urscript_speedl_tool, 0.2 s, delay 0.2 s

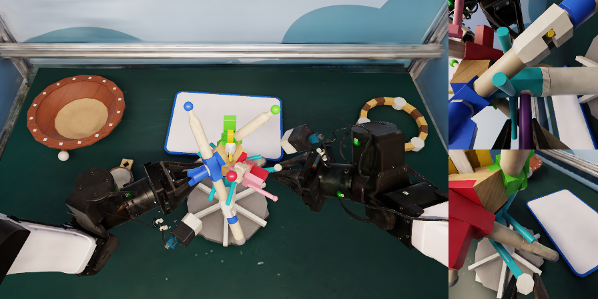R 113 546 304, -76 49 42, 49 1 87, 15. L -44 546 303, 88 1 47, -1 100 -1, 24. Camera 703, 1 84 54, 100 -1 0

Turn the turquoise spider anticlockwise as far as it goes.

speedl(in_tool([0.000, 0.000, 0.000, 0.00, 0.00, 0.00]), a=5) # right
rq_move(255) # right
speedl(in_tool([-0.008, 0.000, -0.067, -0.02, -0.07, -0.01]), a=5) # left
rq_move(192) # left
